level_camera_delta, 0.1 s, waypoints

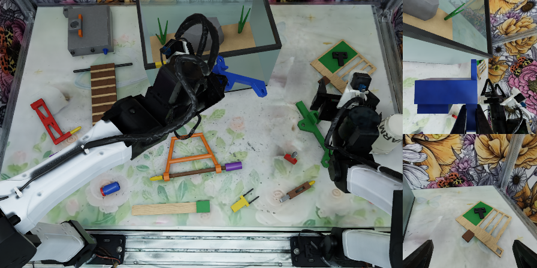R 339 713 384, 18 23 96, 98 -3 -18, 94. L 32 603 339, 58 52 62, 63 -77 6, 12. Camera 844, -1 94 34, 100 2 0

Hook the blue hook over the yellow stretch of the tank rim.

R500500500 L463513505489496535488
